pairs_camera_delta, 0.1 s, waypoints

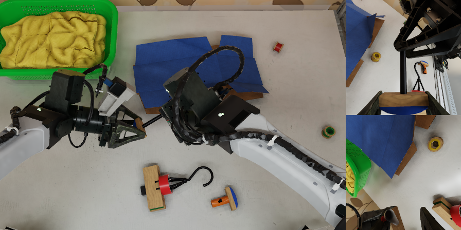R -4 6 742, -39 -1 92, 52 82 23, 41. L -81 29 745, 92 16 35, 21 55 -81, 57. Camera 834, -1 -40 -92

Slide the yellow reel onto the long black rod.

R: position x=+36 y=+1 z=-32 rotation rx=+0.8 ry=+5.1 rz=+1.6 grip=-1 | L: position x=-3 y=+19 z=-2 rotation rx=-3.8 ry=+3.7 rz=+1.8 grip=-41
